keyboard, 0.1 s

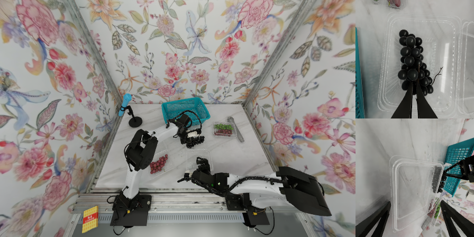R 133 746 241, -15 68 72, -13 -73 67, 92. L 82 747 416, 46 88 7, 13 2 -99, 7. Camera 797, 0 77 64, 100 0 0

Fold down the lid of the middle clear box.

L> f1
